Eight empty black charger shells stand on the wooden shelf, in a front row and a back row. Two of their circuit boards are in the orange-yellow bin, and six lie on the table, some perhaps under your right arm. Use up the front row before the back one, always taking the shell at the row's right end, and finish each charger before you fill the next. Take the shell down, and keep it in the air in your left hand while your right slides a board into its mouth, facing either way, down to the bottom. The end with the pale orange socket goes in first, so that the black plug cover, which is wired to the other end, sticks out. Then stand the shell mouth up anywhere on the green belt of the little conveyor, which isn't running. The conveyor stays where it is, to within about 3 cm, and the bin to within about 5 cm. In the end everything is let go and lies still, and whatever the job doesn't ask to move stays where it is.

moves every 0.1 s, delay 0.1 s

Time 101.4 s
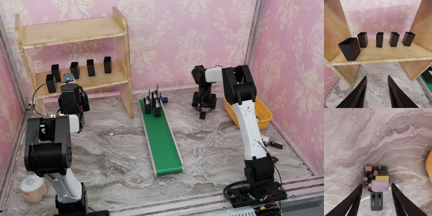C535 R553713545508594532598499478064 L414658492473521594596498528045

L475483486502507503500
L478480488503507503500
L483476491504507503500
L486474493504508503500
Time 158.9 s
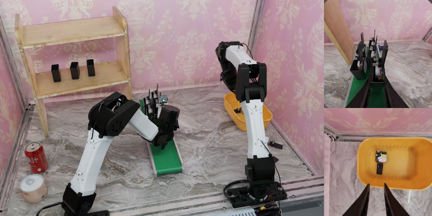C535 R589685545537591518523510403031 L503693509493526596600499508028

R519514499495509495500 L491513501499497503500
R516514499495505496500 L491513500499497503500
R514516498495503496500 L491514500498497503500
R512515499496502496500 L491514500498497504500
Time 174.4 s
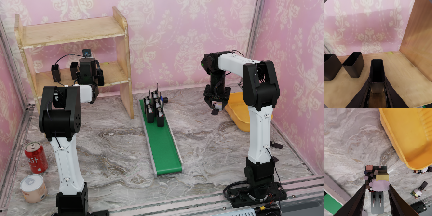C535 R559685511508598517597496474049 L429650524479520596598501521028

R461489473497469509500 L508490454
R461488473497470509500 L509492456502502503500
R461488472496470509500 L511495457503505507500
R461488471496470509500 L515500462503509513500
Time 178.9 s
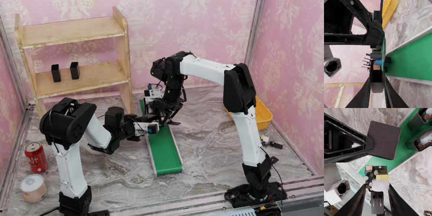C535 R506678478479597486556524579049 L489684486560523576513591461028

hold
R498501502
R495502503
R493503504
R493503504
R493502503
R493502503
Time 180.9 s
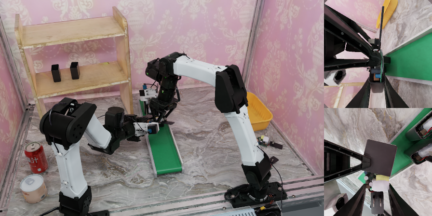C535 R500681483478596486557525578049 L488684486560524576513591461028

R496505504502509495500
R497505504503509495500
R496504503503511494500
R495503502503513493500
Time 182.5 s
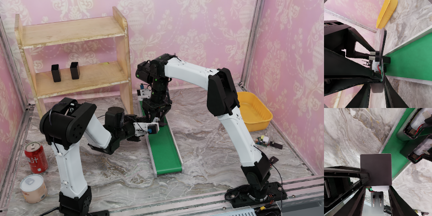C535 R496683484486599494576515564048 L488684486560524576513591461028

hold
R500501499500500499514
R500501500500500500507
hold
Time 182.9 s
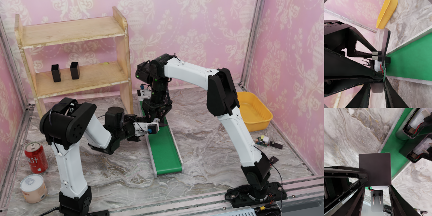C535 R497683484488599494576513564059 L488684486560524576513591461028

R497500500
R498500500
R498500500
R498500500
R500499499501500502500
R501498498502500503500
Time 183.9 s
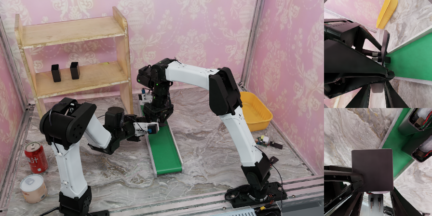C535 R497686482485599494576515563055 L489684486561523576514591461028

R504480499505501506500
R504483500504501504500 L499502501
R503485501503501502500 L498503501
R505487500 L498503501
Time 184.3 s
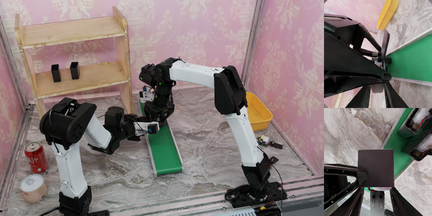C535 R497685482481598497575517564055 L489684486561523576514591462028

R506487499 L499502500
R506487499 L499502500
R506488499 L499502501
R506490499 L499502500
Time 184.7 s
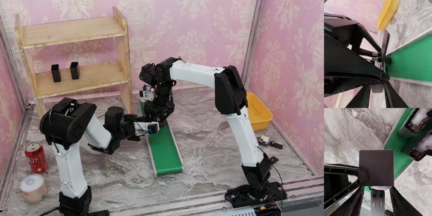C535 R497682482479598498575517564055 L489684486561523576514591462028

R504495500 L499502501
R503500500 L499502501
R501502501 L499501501
R501502501
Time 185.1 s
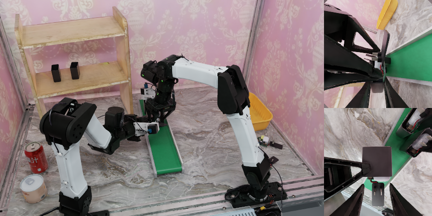C535 R498681481480598498575517564055 L489684486561524576514591461028

R500502502
R500502502
R499502501
R499502501
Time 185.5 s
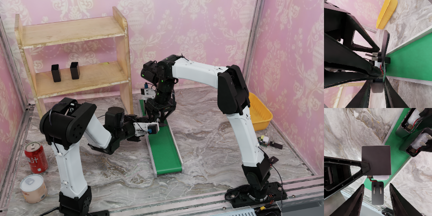C535 R498681481480598498575517563055 L489684486560524576513591461028

R499502501
R499501501
R499501501
hold
R499502501
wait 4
R499501501500500500494
R499501501500500500494
R499501500500500500488
R500501500500500500488
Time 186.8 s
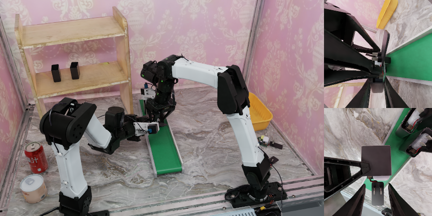C535 R498681482480598498575516564043 L489684486560524576513591461028

R500501500500500500488
R500500500500500500491
R500500500500500500495
hold
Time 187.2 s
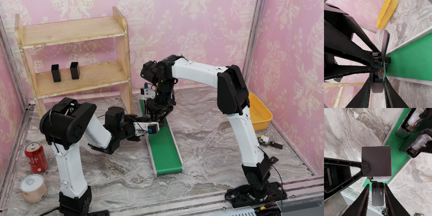C535 R498681482480598498575517564032 L489684486560524576513591461028

hold
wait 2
R496503504504500503500
R492506508508501506500
R490508511511502509500
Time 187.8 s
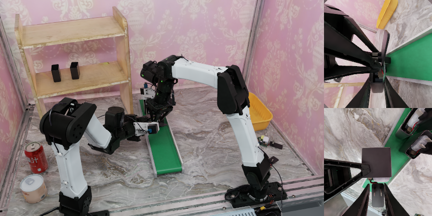C535 R497684483479598500575516564032 L489684486560524576513591461028

R488502512513503512500
R491495512512503510500 L501495500
R492493512510502507500 L501494500
R498478511507501504500 L502494500
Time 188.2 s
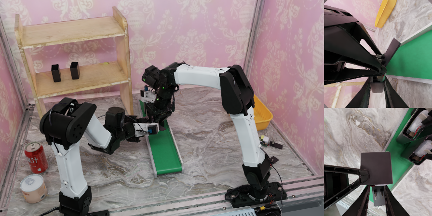C535 R494686484471595508575518564032 L488685487559525577513591460028

R505465508505500502500 L502496499
R509456506504500501500
R522465503504498500500 L500503498
R536479502504496499500 L500506498497500501500
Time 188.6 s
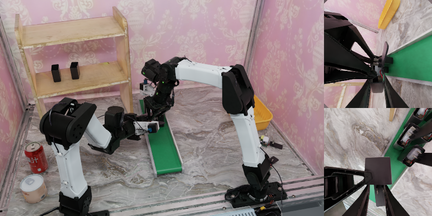C535 R494677486469595511575517564032 L489683487560521577514592463028

R548491499504495497500 L499507498496500501500
R551496497504493497500 L499507499497499501500
R547497497505492498500 L500505499493494497500
R544499498506491499500 L501503499489489492500
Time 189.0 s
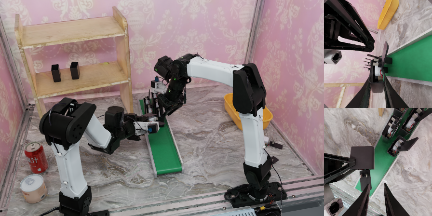C535 R512678486474596511574512566032 L490683486560523576515591460028

R542499499506491499500 L501501500487484488500
R541499500506491500500 L498500503486480486500
R541499500506491500500 L496500505486477484500
R541500499506491500500 L494500506487475484500
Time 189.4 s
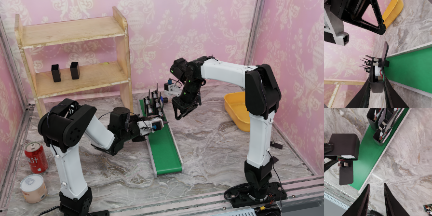C535 R524680487476596513572509569032 L493683484555526580529583453028

R541501498506490500500 L493497507488474483500
R540501498506490500500 L493496508489474482500
R540502498505490500500 L492495509491474481500
R539502497505489500500 L492496509492474481500
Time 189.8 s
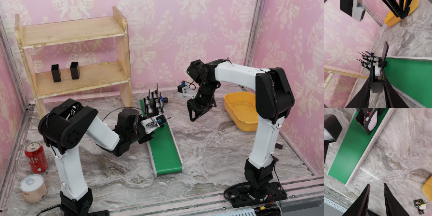C535 R539682488478596515569505572031 L494682484543527586551571452028

R539503497505489500500 L492498508492474481500
R539504495505489499500 L493500508493474481500
R539504495505489499500 L493503509493474481500
R538504495505489499500 L492507509493474481500
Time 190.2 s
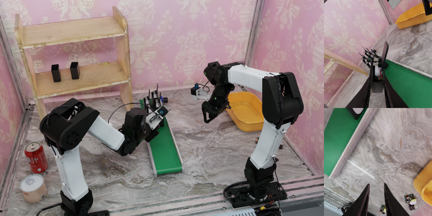C535 R553684488480597517566501575031 L496679485531525592572556460028

R538504496505488500500 L491510509494474481500
R537505496505488500500 L491511509495474481500
R537505495504488500500 L490511509497474481500
R536506495504487500500 L490511509498474481500
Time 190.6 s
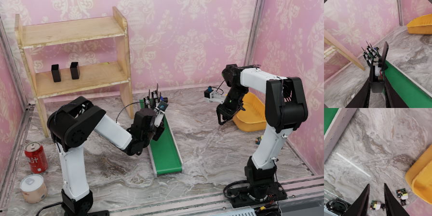C535 R568687488482597518563497578031 L497680487517524595588539474028

R535505495504487500500 L489510508500474481500
R535506494505487499500 L488510508501474480500
R535506494505487499500 L488510507502475480500
R535506494505487499500 L487509507503475480500
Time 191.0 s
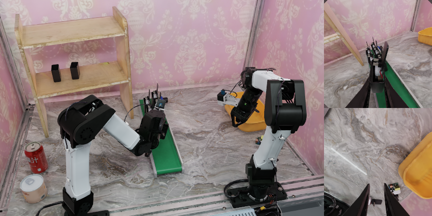C535 R582689488483597519559494581031 L497681489503522597598520493028

R535506495505487500500 L488511508504478483500
R533507495505487500500 L488514510504480485500
R533509495504487500500 L487519513503485491500
R532511495503487500500 L488522515502489495500
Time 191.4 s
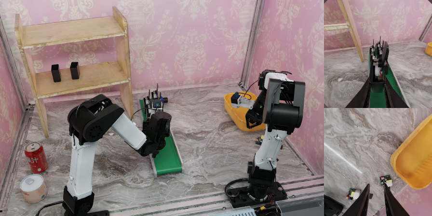C535 R596690488485596523554488583031 L496684491492520598600503508028

R531511496502487500500 L488520515501492498500
R529509497503488500500 L488518516501493500500
R524506499504489500500 L489515514501494500500
R521502501505489500500 L492515512501495501500
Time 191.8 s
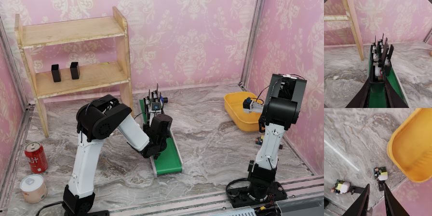C535 R609695487485596522549488586031 L495688495488520597599501512028

R517500502505491500500 L493516509500496501500
R514500503504492501500 L493516507500497502500
R509501502503493501500 L493516505500497502500
R506502502503494502500 L493517504500497502500
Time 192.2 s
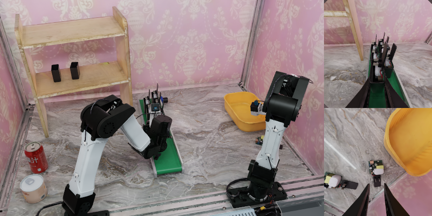C535 R616697488486596523545485588031 L495691497488518598599499512028

R502503502503496502500 L493518503499497503500
R501504502503497502500 L493519503499497503500
R498505502502497502500 L493516502499497503500
R497507501501497503500 L492514502499497503500
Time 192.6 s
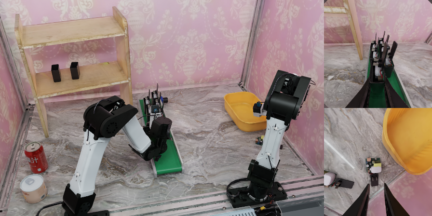C535 R618698489486596525543483589031 L495693497488518598599499512028

R495509499501498503500 L492512502499497503500
R494510498501498504500 L492512502498497503500
R493507497501498504500 L492513502498497504500
R493506496500498504500 L492513502498497504500
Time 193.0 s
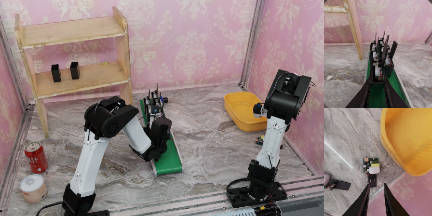C535 R618700490487596526543482589031 L495693497488518598599498513028

R492504495500498504500 L493511501498497504500
R492504495500498504500 L494506501499498503500
R492504494499498504500 L496501500
R491503494499498504500 L496500500
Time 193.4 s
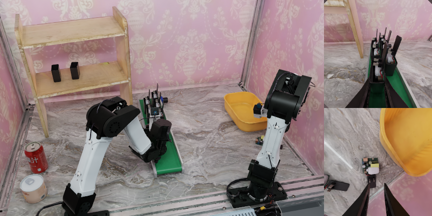C535 R618700490486596526542482589031 L494696498486519597599501514028

R492502495499499503500 L498501500
R494501496 L499501499
R496500497
R498499498
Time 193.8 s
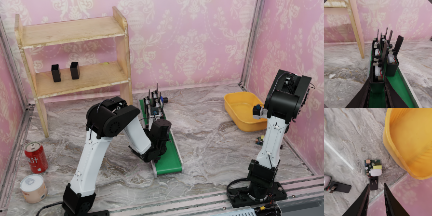C535 R617701489483595525542484589031 L493696498485519597599502515028

hold
hold
hold
hold
